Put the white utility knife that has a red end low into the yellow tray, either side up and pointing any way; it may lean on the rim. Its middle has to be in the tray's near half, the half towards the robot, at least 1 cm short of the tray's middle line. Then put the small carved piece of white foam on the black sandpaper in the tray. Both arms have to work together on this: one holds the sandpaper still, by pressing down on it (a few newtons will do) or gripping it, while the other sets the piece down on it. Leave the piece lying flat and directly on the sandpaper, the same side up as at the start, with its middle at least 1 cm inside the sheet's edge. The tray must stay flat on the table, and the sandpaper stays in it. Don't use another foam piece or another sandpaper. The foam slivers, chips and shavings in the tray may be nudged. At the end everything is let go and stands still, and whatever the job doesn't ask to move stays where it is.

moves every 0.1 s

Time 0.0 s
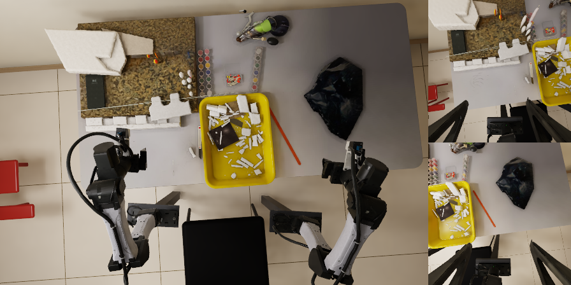C588 R601757240500586551600503495092 L427759249506587548600497493092

L508511502497500497488
L517521504493499495488
L532539508491499492483
L542550513491498491488
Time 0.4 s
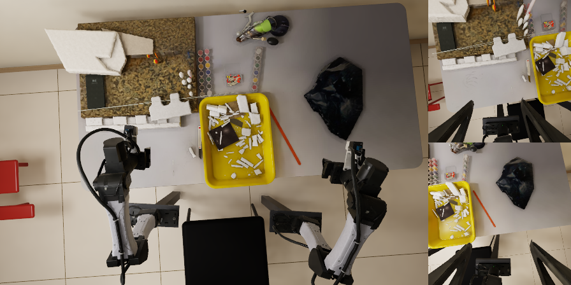C588 R601757240500586551600503495092 L431765250509590543599494491075

L547558512490496491483
L548559511489495491488
L548559510489494491483
L547560510489493491488
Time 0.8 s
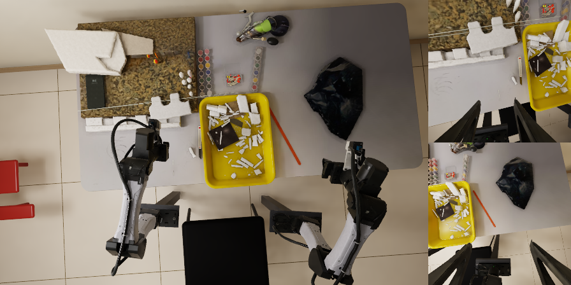C588 R601757240500586551600503495092 L448785255517593534598485491052

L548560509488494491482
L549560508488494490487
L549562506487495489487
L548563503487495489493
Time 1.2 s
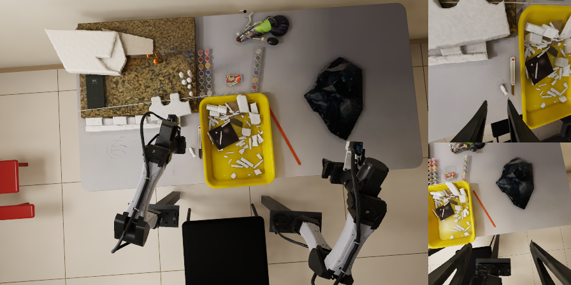C588 R600757240500586551600503495092 L465809260524594523597476497029

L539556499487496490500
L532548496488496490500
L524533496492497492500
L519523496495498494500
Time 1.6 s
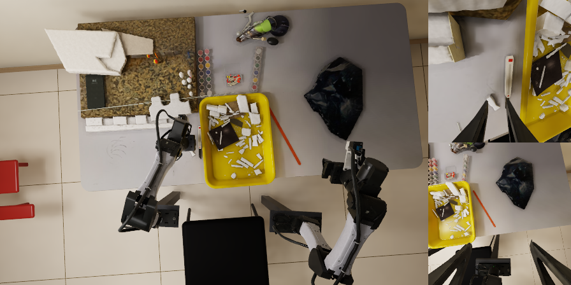C588 R600757240500586551600503495092 L473825260530594515595469503027

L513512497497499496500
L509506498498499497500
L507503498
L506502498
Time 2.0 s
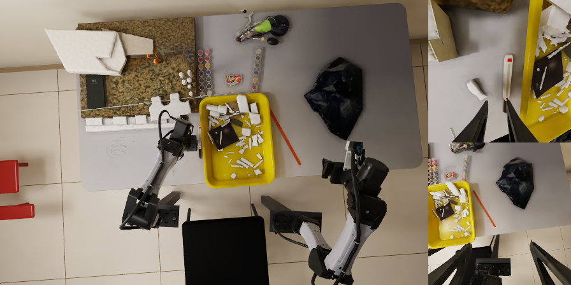C588 R600757240500586551600503495092 L474827259531594514595468504027

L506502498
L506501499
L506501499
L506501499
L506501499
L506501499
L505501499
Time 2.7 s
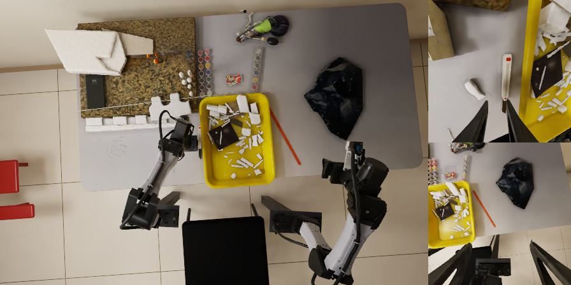C588 R600757240500586551600503495092 L475827259532594514594467504027

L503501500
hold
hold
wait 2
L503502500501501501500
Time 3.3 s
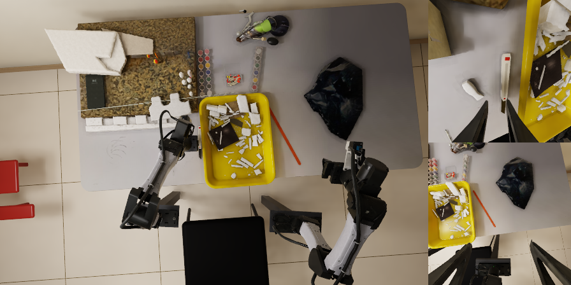C588 R600757240500586551600503495092 L476827259532594513594467504027

L505503500502501503500
L505503499501501503500
L503505499501500505500
L502505501502500506500
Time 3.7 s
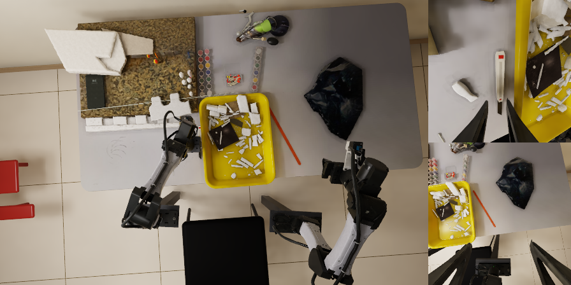C588 R600757240500586551600503495092 L479828258532594513595468502027

L501504502503500506500
L501503503503500506494
L501503503503500506494
L500503504503500505500
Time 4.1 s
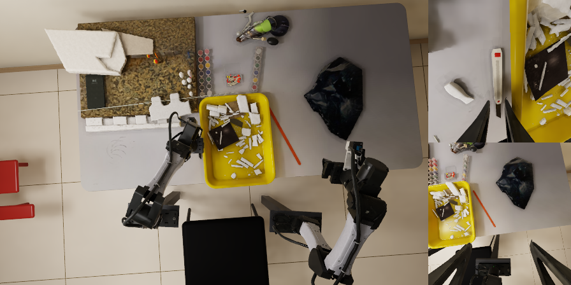C588 R600757240500586551600503495092 L481830257528595513596471500022

L501503505503499504500
L501504505503499503500
L500504504502499503500
L499505502501499503500
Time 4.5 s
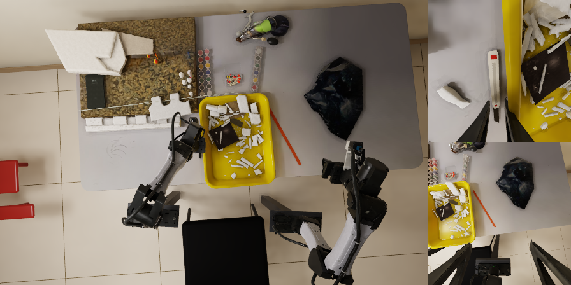C588 R600757240500586551600503495092 L482831258528595514596472500022

L498507502501499503500
L498506502501499502500
L497506501
L496507500
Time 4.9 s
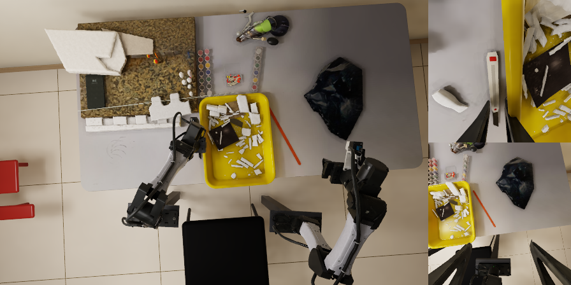C588 R601757240500586551600503495092 L483832258528595515596472500022

L496508500
L496508499500499503500
L496508498501499503500
L496507499
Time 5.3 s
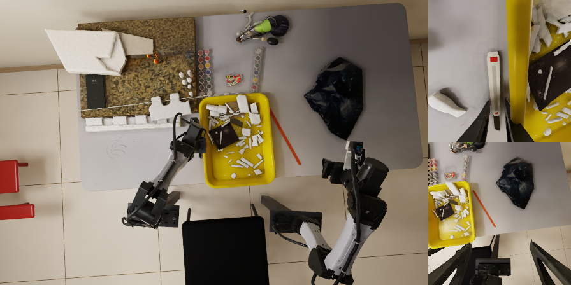C588 R601757240500586551600503495092 L483834258528595515596472500022

L500500500500500500500
L500500500
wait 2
L498501500500500503500
L498501501500499506500
L497501501501499509500
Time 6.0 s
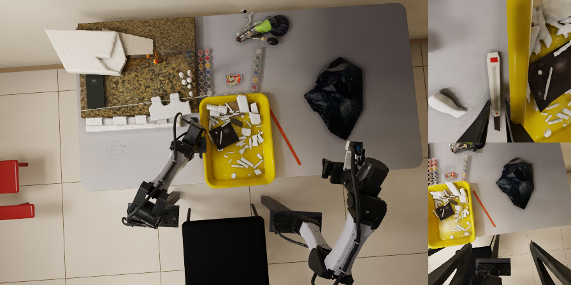C588 R601757240500586551600503495092 L483834259526595516596474500021

L497501502501500511500
L495502503501500512500
L495502504501500512500
L495501503501499509500
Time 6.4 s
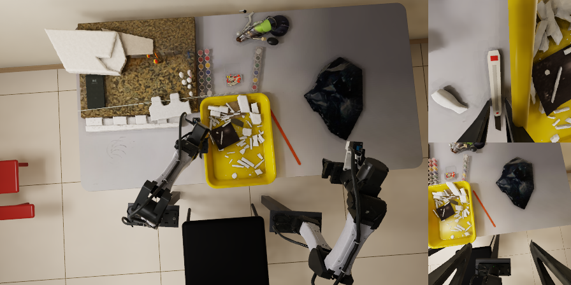C588 R601757240500586551600503495092 L482835258518597515598482500021

L496501503502499506500
L495501503501499504479
L495501503501499504479
L496501503501499503487
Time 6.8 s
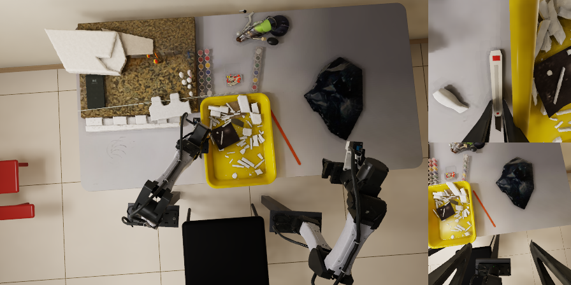C588 R601757240500586551600503495092 L482835258515598515599484500014

L495501503501499503487
L496501503501499503487
L496501503501499503490
L495501503501499503490
L495501503501499503490
L496501503501499503490
L496501503501499503490
L495501503501499503490
L495501503501499503490
L496501503501499503490
L495501503501499503490
L495501503501499503490
L496501503501499503490
L496501503501499503490
L496501503501499503490
L495501503501499503490
L495501503501500503490
L496501503501500503490
L496501503501500503490
L496501503501499503490
L496501503501499503490
L496501503501500503490
L496501503501500503490
L496501503501500503490
L493491502501500503490
L491482501501500503490
L487459501
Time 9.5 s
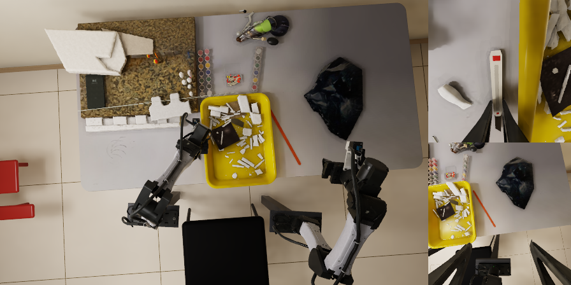C588 R601757240500586551600503495092 L480834256511599512599488501014

L486437502504500500490
L500422500508504497490
L515417500511507495490
L535441487510512497490
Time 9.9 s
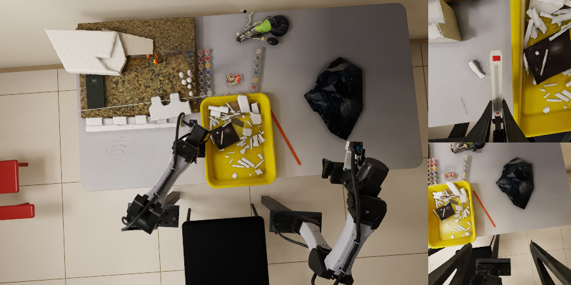C588 R601757240500586551600503495092 L480816252510599510600490497014

L552465477509516498490
L559483469507517500490
L557488469506515500490
L551506475505513501490
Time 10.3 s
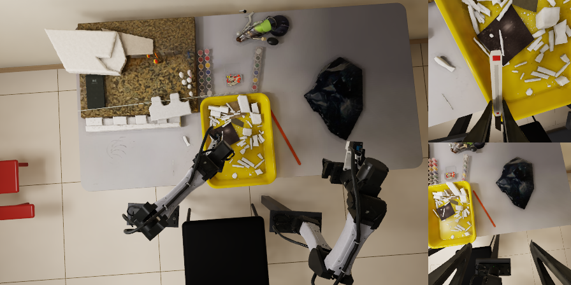C588 R601757240500586551600503495092 L499813240512598513596492474014

L545523477504513502490
L530533486504513502490
L514535491504514502490
L500529496502509503490
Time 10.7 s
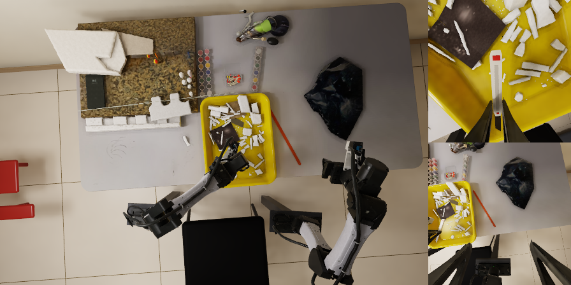C588 R601757240500586551600503495092 L510823235513598514592493461014

L496523497501506503490
L498512498501504502490
L498504499501503501490
L499500500502503501490
